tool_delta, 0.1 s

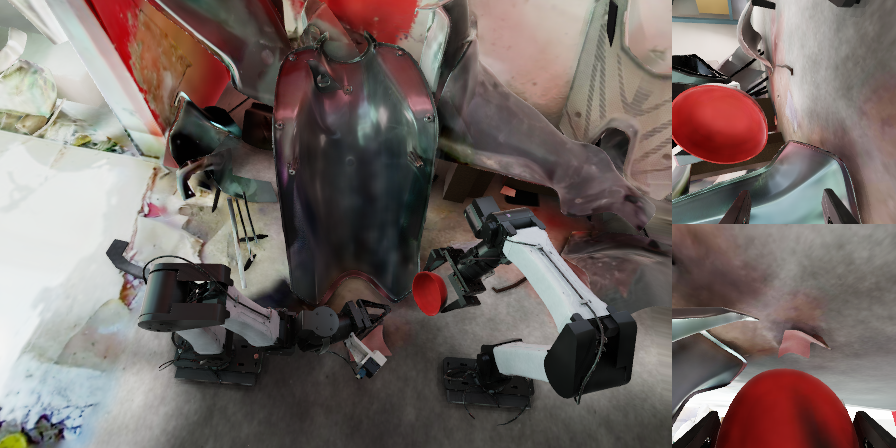R 233 831 325, -54 82 -19, 35 1 -94, 90. L 115 872 283, 90 27 35, -24 96 -11, 48. Camera 990, 1 86 51, 100 -2 0

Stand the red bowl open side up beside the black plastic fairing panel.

R485508506499491502497 L511488509506500502501
